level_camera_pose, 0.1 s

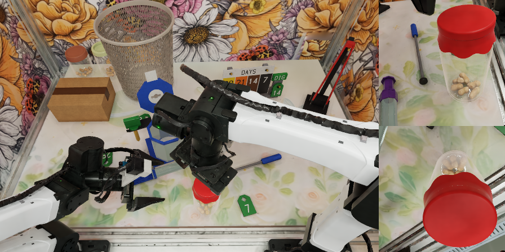R 9 528 255, -8 100 1, 75 7 -66, 88. L -98 596 275, 93 34 11, 7 14 -99, 95. Camera 721, -3 80 60, 100 3 0
R502632314492600501575507434088 L475649319593534511507514401095

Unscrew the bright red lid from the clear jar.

R507632313499600500574501433087
